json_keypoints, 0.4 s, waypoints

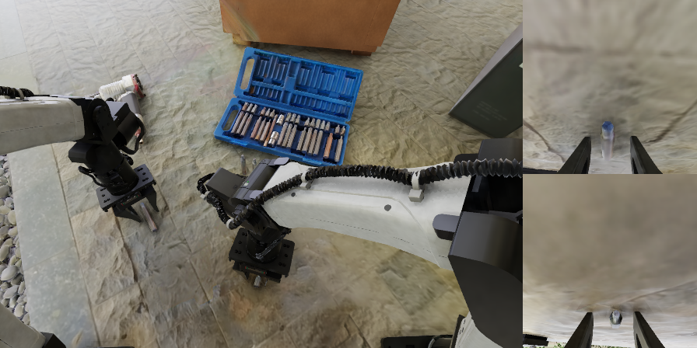R 139 -1 14, -35 12 -93, -30 -95 -1, 36. L 278 234 14, -26 -17 -95, 56 -83 0, 35. Camera 54 -5 549, 50 -2 -87, -3 -100 0
{"right": {"points": [182.0, -15.0, 125.7, 147.8, 25.4, 14.5, 131.2, -27.6, 14.2]}, "left": {"points": [309.1, 254.7, 128.1, 293.2, 211.0, 14.1, 262.1, 256.9, 14.3]}}

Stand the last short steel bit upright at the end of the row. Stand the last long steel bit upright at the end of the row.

{"right": {"points": [181.6, -15.5, 120.9, 141.0, 6.0, 9.6, 135.0, -13.1, 9.8]}, "left": {"points": [309.1, 254.1, 125.2, 283.0, 224.9, 11.3, 271.8, 241.5, 11.3]}}
